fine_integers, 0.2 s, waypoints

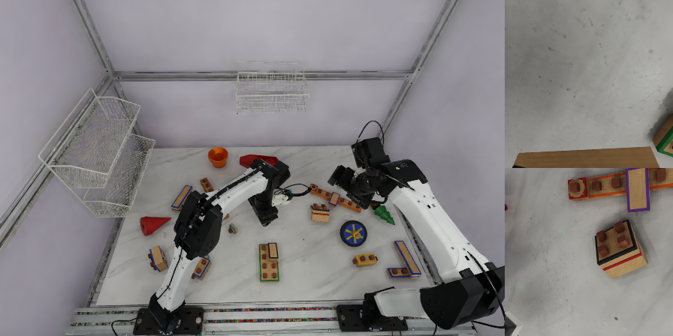R 312 -231 248, 45 10 -89, -51 -79 -35, 87. L 312 17 88, -1 2 -100, -91 -43 0, 63. Camera -127 62 878, 65 -1 -76, -2 -100 0
31208,-23115,24849,-26924,8780,-5960,8733,31153,1720,8832,-26428,16783,349,6327

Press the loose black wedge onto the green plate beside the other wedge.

31112,-22902,24864,-26861,8389,-6169,8788,27871,1243,9021,-25083,18908,100,2216
